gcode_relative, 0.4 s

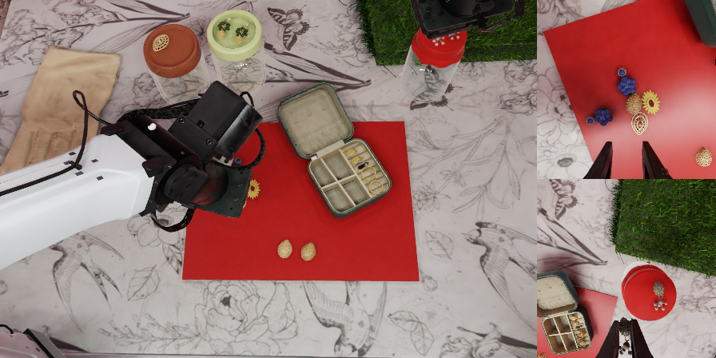R 438 -170 183, 32 9 -94, 28 -96 1, 12. L 261 110 59, 28 -9 -96, -29 -96 0, 27. Camera -1 4 720, 39 6 -92, 2 -100 -6

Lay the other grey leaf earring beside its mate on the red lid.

T1 G91 G1 X15.2 Y-11.6 Z-13.7 A0.1 B-0.2 C0.7 S9.7
T2 G91 G1 X-9.3 Y-4.2 Z-20.9 A0.6 B0.6 C0.1 S26.5
